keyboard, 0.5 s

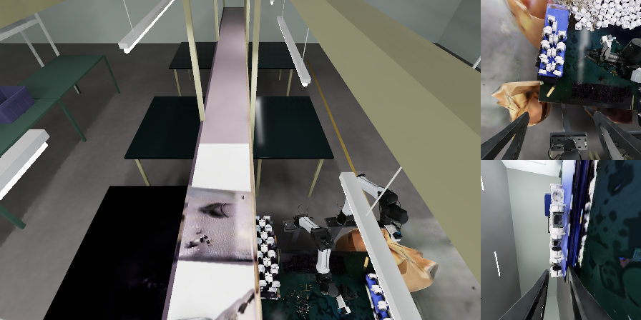R 664 1533 387, 96 19 -22, -20 98 -5, 32. L 808 1247 614, 3 88 -48, -100 -1 -7, 95. Camera 1657, 0 71 70, 100 0 0

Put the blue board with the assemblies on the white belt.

R> d33 f28 s11 i2 q4 l5
